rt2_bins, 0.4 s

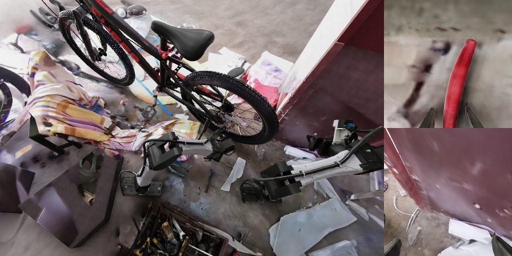R 185 -478 309, 83 -4 -56, -4 -100 1, 92. L 217 -59 17, 37 -6 -93, -46 -88 -12, 31. Camera -156 38 916, 51 3 -86, 6 -100 0

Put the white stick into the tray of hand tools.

0 128 128 128 128 128 128 0 115 129 149 131 132 97 168
